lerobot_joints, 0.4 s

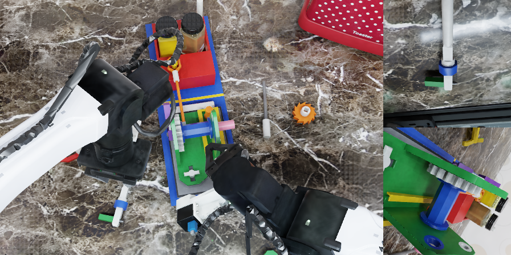R joints 62 69 40 -13 25 -84, 222 -41 142, 68 39 -62, 40 51 76, 31. L joints -40 99 81 -84 4 -27, 189 127 123, -22 8 -97, -22 -98 -3, 37. Camera 1 -2 853, 36 1 -93, 0 -100 -1
{"right_j1.pos": 61.7, "right_j2.pos": 69.0, "right_j3.pos": 40.2, "right_j4.pos": -13.4, "right_j5.pos": 25.0, "right_j6.pos": -83.5, "right_grip.pos": 32, "left_j1.pos": -40.0, "left_j2.pos": 98.8, "left_j3.pos": 80.6, "left_j4.pos": -84.3, "left_j5.pos": 4.2, "left_j6.pos": -27.4, "left_grip.pos": 39}

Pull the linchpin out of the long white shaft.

{"right_j1.pos": 61.7, "right_j2.pos": 69.0, "right_j3.pos": 40.2, "right_j4.pos": -13.1, "right_j5.pos": 25.3, "right_j6.pos": -83.5, "right_grip.pos": 33, "left_j1.pos": -38.0, "left_j2.pos": 96.3, "left_j3.pos": 69.6, "left_j4.pos": -66.1, "left_j5.pos": 0.6, "left_j6.pos": -26.1, "left_grip.pos": 41}
